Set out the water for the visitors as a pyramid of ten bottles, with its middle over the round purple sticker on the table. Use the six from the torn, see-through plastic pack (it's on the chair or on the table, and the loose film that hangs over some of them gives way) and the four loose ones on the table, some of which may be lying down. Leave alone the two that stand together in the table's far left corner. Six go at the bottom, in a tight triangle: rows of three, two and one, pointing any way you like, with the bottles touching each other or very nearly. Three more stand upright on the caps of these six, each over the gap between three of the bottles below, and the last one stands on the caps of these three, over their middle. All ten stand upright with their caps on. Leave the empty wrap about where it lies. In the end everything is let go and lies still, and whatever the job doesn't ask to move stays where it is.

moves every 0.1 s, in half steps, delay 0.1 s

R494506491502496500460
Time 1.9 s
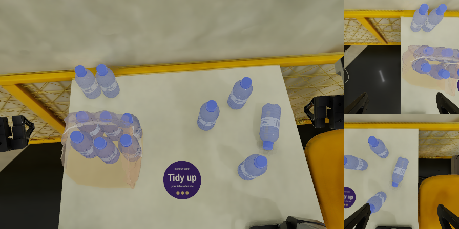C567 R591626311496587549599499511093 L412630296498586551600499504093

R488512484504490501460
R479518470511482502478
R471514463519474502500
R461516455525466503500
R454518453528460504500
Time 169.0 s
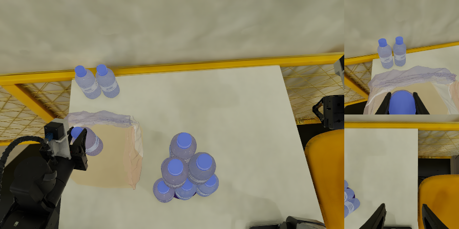C567 R591626311497587549599498511051 L441654304516532594598503482030

L553386474514524497490
L553386480514524497490
L551390482514524497490
L554394484511524495490
L554394486511526495490
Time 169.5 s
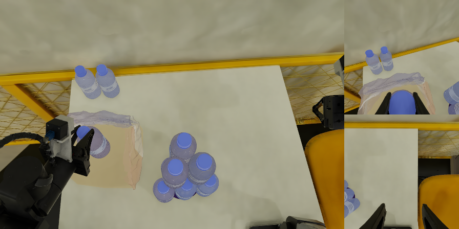C567 R591626311497587549599498511051 L450639299528532590595503469030

L556392485511526495490
L556392485513526495490
L560392482513528495490
L557392481513528495490
L557388481513528495490
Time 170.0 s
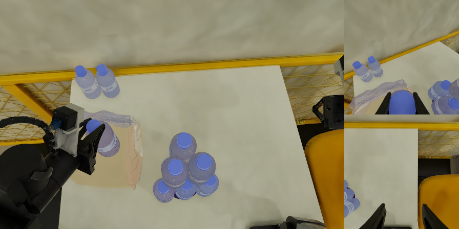C567 R591626311497587549599498511051 L461626298540535585590503456030

L558390483513528495490
L557392481513528495490
L557394481513528495490
L555394479513528495490
L554394477513528495490
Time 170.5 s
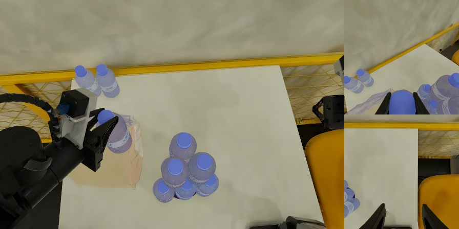C567 R591626311497587549599498511051 L471611297552536578583502444030

L554396477513528495490
L556398475513530495490
L558400475513530495490
L557402473511530495490
L559404470511530495490
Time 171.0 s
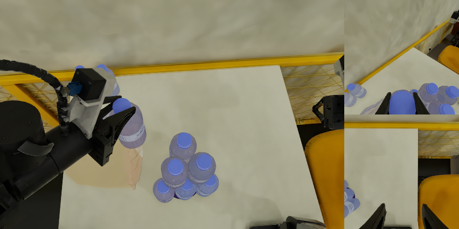C567 R591626311497587549599498511051 L482596295562536570574502433030

L558406468511530495490
L564416465509530496490
L567424462507530496490
L566444458507528496490
L559462460507524494490
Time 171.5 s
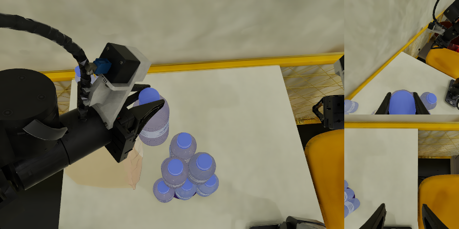C567 R591626311497587549599498511051 L496583292572536560563503422030

L547474463507520494490
L527470475508512492490
L522466481510508490490
L518464481511506487490
L521466483511504487490
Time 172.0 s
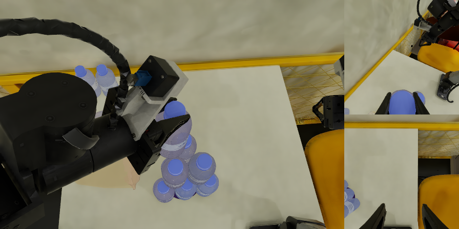C567 R591626311497587549599498511051 L504585287576540551555503417030

L519466485511504485490
L519468492511502485490
L517466494511500483490
L517458492512500481490
L516454490512502481490
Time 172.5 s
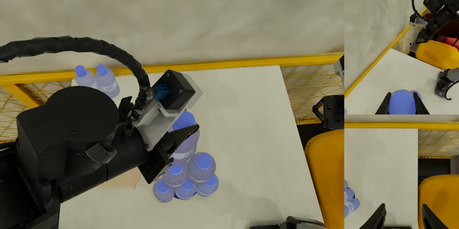C567 R591626311497587549599498511051 L508588284576542550554503416030

L511450493514502480490
L505448497514502480490
L504450499514500480490
L503452497512500481490
L502452498512502481490
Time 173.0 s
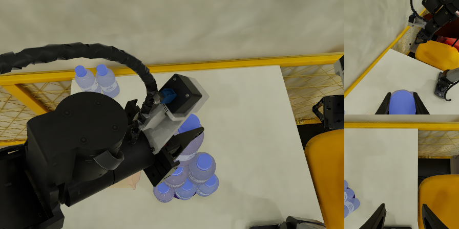C567 R591626311497587549599498511051 L509588284576542550554503416030

L501448496512502481490
L501450496512502481490
L499454494511502483490
L499464496508502488490
L502480500505502493490
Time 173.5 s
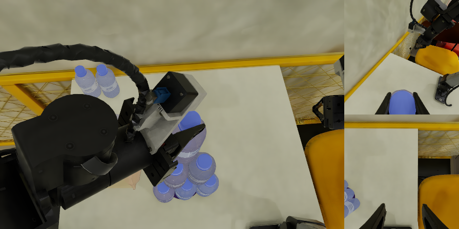C567 R591626311497587549599498511051 L509584284578535552554503416030

L504492501
L504498501
hold
hold
hold
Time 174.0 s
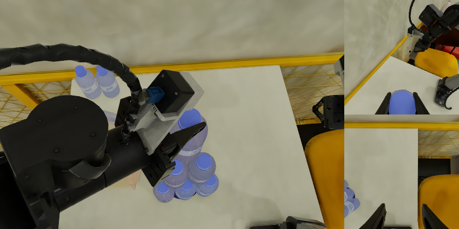C567 R591626311497587549599498511051 L509582283579533552554503416030

hold
hold
L502504502
L503506503
L503506503
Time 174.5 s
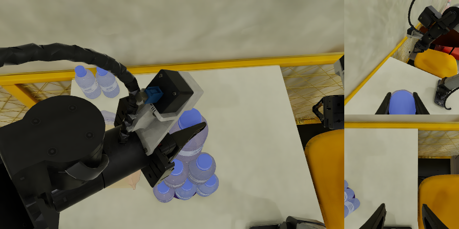C567 R591626311497587549599498511051 L509581283580532552553503416030

L502506502
L500504500
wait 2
L501508496
L503514495
L505526495
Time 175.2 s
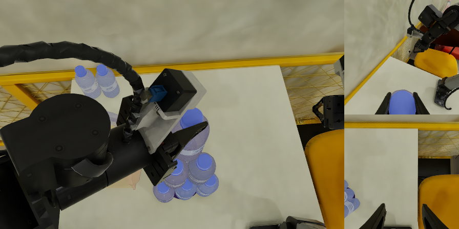C567 R591626311497587549599498511051 L510582284579533551553503415030

L503528495
L498514492
L494500493505498493490
L493492495506496490490
L493496495506496492490
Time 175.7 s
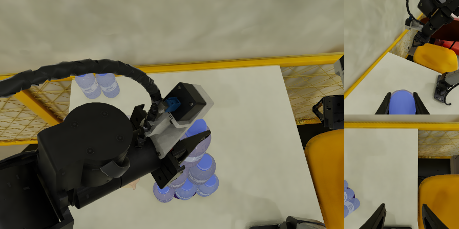C567 R591626311497587549599498511051 L512589283579537549552503415030

L495500497505496493490
L496504499505496495490
L494502499503496495490
L494502499502496498490
L494502499
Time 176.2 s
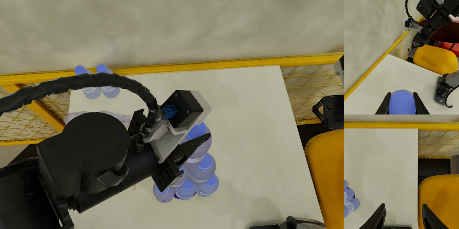C567 R591626311497587549599498511051 L512590282580534550552503415030

L494502499
L494502499
L494502499
L494502499
L494502501
L496502501
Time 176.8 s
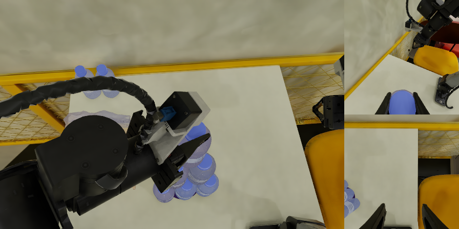C567 R591626311497587549599498511051 L512590282580533551553503415030

hold
hold
L498502500500498500540
L498502500500500500540
L500504500500500500533
L502524500495500507500
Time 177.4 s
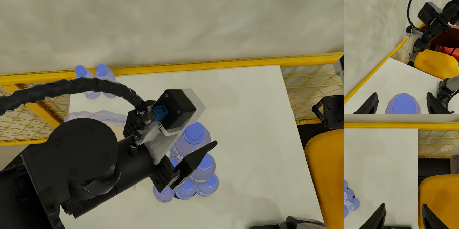C567 R591626311497587549599498511051 L511586282580527553554503416068

L507540503490500512500
L507540503491500514500
L507536503492500512500
L500522498494502510500
L490502494497500505500
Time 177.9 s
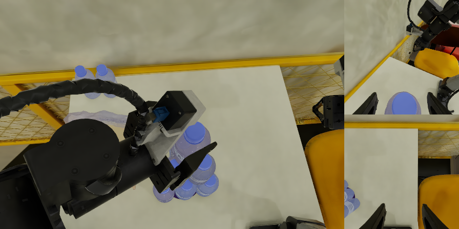C567 R591626311497587549599498511051 L511589282580530552554503416069

L478484484
L468470478
L452462468
L440462460502502498500
L433468456
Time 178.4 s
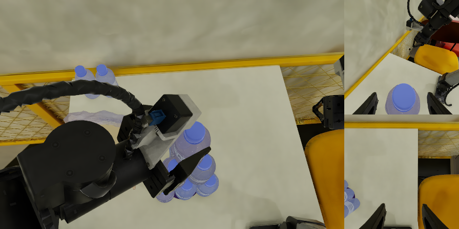C567 R591626311497587549599498511051 L508589280579534551554503416069

L435468457
L446478461
L466488475
L473496481
L478502484
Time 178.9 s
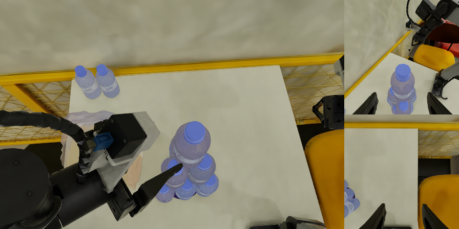C567 R591626311497587549599498511051 L498584273579532552554503416069

L478502484
L476498483
L476494483
L478496483
L478496483
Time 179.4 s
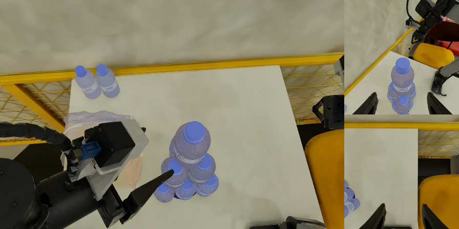C567 R591626311497587549599498511051 L495585271579533552554503416069

L485498487
L490498490
L492498494
L494498493
L494496493
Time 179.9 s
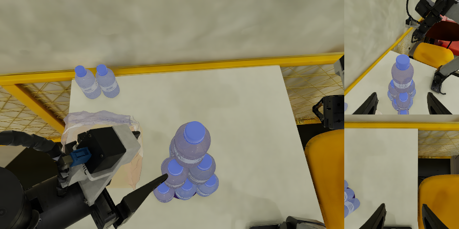C567 R591626311497587549599498511051 L493585270579533552554503416069

L494494493
L495496495
L497496495
hold
hold
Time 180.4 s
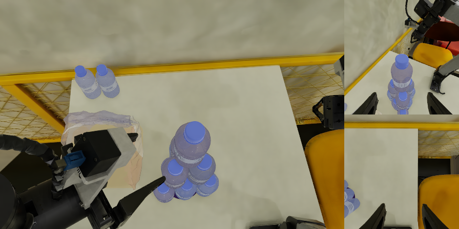C567 R591626311497587549599498511051 L493585269580532551553503415069

hold
hold
hold
hold
hold
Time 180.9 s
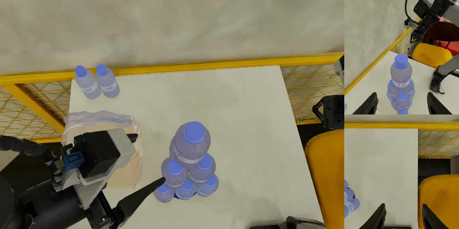C567 R591626311497587549599498511051 L493585269580532551553503415069

hold
hold
hold
hold
hold
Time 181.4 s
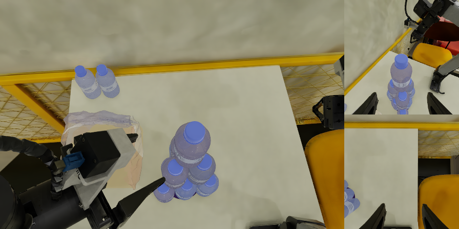C567 R591626311497587549599498511051 L493585269580532551553503415069

hold
hold
hold
hold
hold
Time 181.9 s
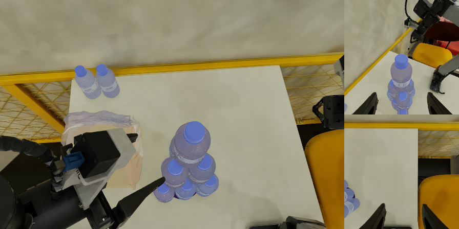C567 R591626311497587549599498511051 L493585269580532551553503415069

done
